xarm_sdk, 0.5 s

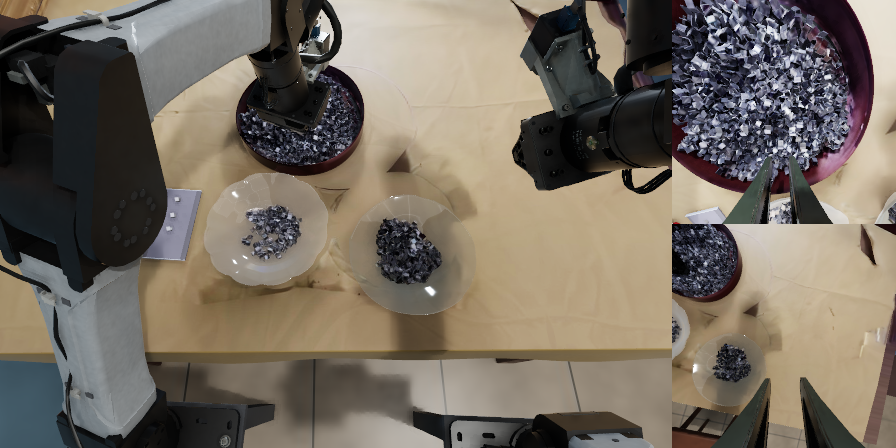R 309 -198 193, 47 8 -88, 32 -94 8, 32. L 440 84 55, 16 -6 -99, -33 -94 0, 19. Camera 59 1 549, 40 3 -92, 4 -100 -2
right.set_servo_cartesian([308.9, -198.3, 192.6, 174.6, -27.8, 21.1])
right.set_gripper_position(292)
left.set_servo_cartesian([439.6, 84.2, 55.3, 179.9, -9.5, -19.5])
left.set_gripper_position(171)

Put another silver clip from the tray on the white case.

right.set_servo_cartesian([308.9, -198.3, 192.6, 174.6, -27.8, 21.0])
right.set_gripper_position(291)
left.set_servo_cartesian([444.7, 82.9, 39.3, 179.7, -9.6, -19.4])
left.set_gripper_position(174)
